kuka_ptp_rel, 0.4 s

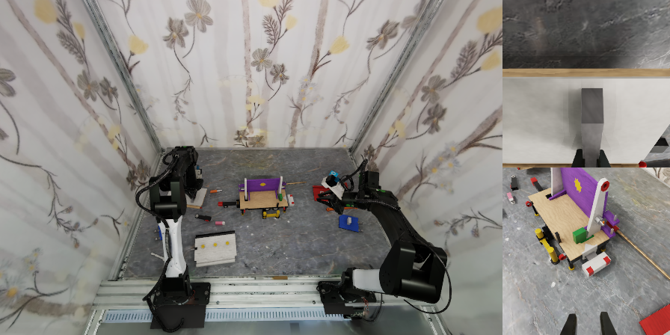R joints -12 77 55 -43 -51 -60, 307 -233 175, 40 71 -57, 87 -49 0, 18. L joints 2 132 113 -85 -1 10, 388 324 58, -25 3 -97, -16 -99 1, 10. Camera -127 63 893, 64 -2 -77, -1 -100 1

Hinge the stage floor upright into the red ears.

R: GRIP(17.4)
L: PTP_REL {A1 -0.03, A2 -0.04, A3 -0.08, A4 0.08, A5 0.01, A6 -0.03}
L: GRIP(0.0)
